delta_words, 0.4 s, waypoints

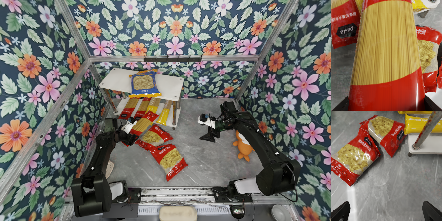R 207 681 398, -68 72 15, 22 1 98, 94. L -212 753 421, 40 75 53, 81 -1 -59, 75. Camera 897, -1 78 63, 100 1 0

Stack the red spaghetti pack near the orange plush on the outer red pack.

R right 2 down 5 away 4 cw 1 tipleft 1 open 1 L left 93 down 3 away 122 tipaway 1 ccw 19 tipright 1 close 40
